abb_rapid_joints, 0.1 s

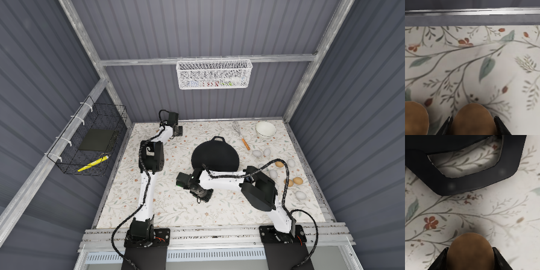R joints 67 124 92 -61 10 97, 185 47 26, 14 -11 -98, -50 -86 3, 41. L joints -9 149 124 -30 -5 -6, 628 221 22, 59 0 -81, -1 -100 0, 41. Camera -132 45 890, 64 0 -77, -2 -100 -2
T_ROB_R: MoveAbsJ [66.7,124.4,91.8,-60.5,10.0,96.9], vmax, fine, tool0;
T_ROB_R: g_MoveTo 40.7;
T_ROB_L: MoveAbsJ [-8.8,149.1,124.3,-29.8,-5.0,-6.3], vmax, fine, tool0;
T_ROB_L: g_MoveTo 40.6;

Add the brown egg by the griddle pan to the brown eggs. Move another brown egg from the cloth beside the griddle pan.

T_ROB_R: g_MoveTo 37.3;
T_ROB_L: MoveAbsJ [-8.8,149.0,124.0,-29.2,-5.2,-6.4], vmax, fine, tool0;
T_ROB_L: g_MoveTo 36.6;
